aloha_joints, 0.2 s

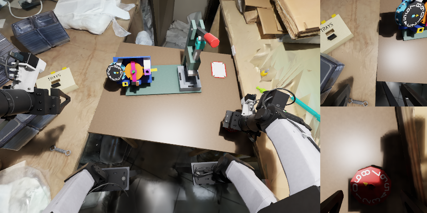R joints -32 63 32 -42 -2 -11, 184 -330 40, 27 -11 -96, -34 -94 1, 88. L joints 32 65 71 -70 21 36, 241 317 228, 53 -8 -85, -14 -99 1, 77. Camera 32 10 599, 41 -4 -91, -6 -100 1
[0.562, 1.135, 1.244, -1.218, 0.370, 0.622, 0.84, -0.552, 1.095, 0.556, -0.732, -0.036, -0.197, 0.96]

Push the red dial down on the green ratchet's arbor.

[0.562, 1.139, 1.243, -1.217, 0.367, 0.621, 0.83, -0.554, 1.139, 0.545, -0.676, -0.036, -0.201, 0.97]
